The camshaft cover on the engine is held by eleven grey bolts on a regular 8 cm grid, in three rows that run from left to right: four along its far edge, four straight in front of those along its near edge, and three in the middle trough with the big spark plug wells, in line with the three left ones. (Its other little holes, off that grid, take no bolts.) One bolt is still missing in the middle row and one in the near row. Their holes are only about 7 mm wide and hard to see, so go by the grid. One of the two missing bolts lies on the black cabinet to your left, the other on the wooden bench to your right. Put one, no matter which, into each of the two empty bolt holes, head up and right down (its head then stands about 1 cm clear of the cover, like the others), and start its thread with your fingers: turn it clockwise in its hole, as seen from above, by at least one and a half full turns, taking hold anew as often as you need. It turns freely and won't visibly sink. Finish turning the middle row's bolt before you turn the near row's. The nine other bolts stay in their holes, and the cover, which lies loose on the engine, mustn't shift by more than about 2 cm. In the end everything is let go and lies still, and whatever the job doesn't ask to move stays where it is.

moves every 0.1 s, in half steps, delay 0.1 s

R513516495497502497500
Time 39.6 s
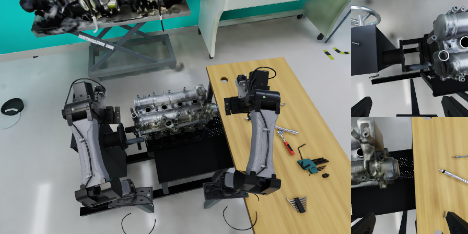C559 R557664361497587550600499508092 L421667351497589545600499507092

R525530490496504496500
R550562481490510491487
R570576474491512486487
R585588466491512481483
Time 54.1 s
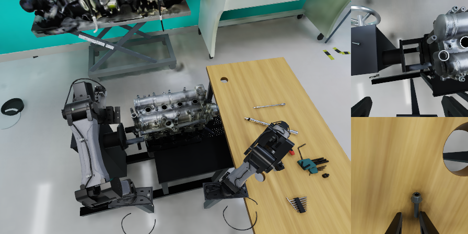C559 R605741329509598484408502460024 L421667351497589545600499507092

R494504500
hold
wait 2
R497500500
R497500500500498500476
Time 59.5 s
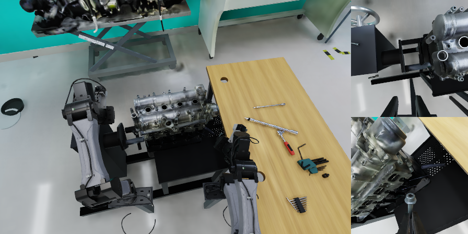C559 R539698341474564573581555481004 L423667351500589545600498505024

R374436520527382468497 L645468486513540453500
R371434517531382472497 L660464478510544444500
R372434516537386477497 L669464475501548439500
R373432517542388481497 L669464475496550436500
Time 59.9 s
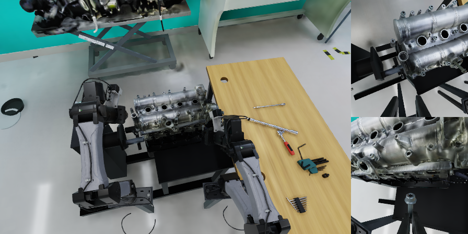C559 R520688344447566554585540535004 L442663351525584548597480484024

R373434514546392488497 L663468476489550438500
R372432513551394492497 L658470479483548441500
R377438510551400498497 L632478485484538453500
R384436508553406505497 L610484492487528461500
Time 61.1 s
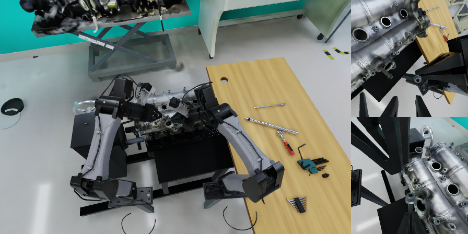C559 R487671349420557516520500598004 L476662349566571525574446460024

R486498501499494504497 L513492495500504492500
R489496501502496504497 L507494495500502494500
R493494502 L504496498
R497496503
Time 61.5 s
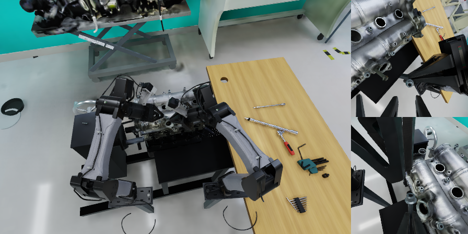C559 R486671349419557513517501599004 L478661348569569524571443459024

R499498504
hold
hold
hold
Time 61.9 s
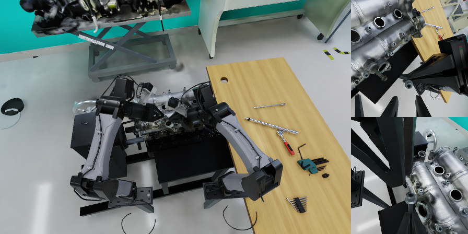C559 R485671349418555513516500599004 L478661348569568524571443459024

hold
hold
L504502498501500501500
L510506501504502501500
L516512506506500503500
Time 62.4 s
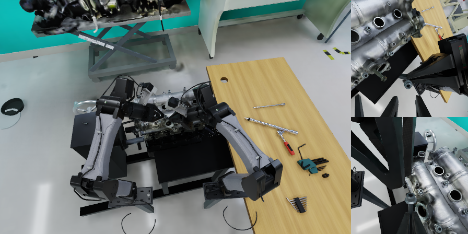C559 R485670349418555514516500599004 L479661348569568523570442458024

L517512511510500504500
L515512513510498504500
L509512517510494504500
L504510517509494505500
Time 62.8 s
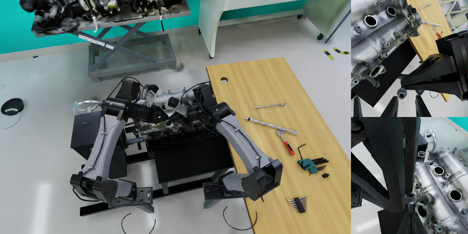C559 R485670349418555514516500599004 L483664348571567522569442456024

L501508517507494507500
L499506516506494505500
L499504513504496504500
R498500496 L498504511504496504500
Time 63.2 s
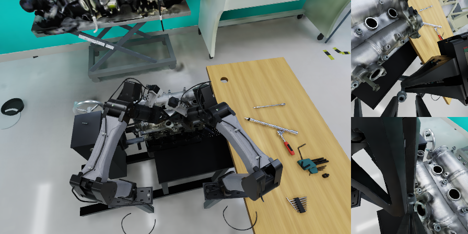C559 R486671350418556515517500598004 L484664349570567523570443456024

R498500496 L496504510504496504500
R498500496 L496504510504496504500
R498500496 L496504510504498504500
R498500496 L496504510504498504500
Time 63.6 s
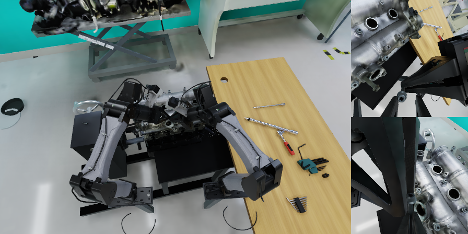C559 R486671350418556515518500598004 L484664349570567524570443456024

R498500496 L496504510
R498500496 L496504507
L497504503
L497504500
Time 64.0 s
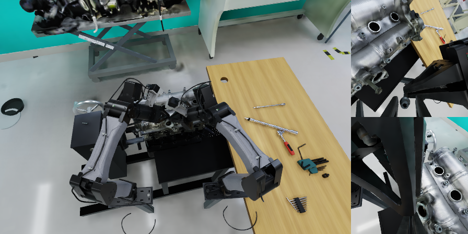C559 R485670349418555513516500599004 L484665350569567526571445455024

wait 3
R501504501
R501504501
R503504503
hold
hold
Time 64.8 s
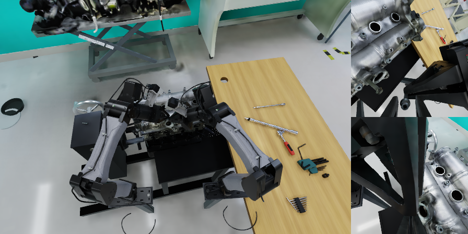C559 R485671349418555513516501599004 L483665350569568527571445455024

hold
L500502497497500500476
L500502497499500501476
L503498497499502499488
L503498497499502499488
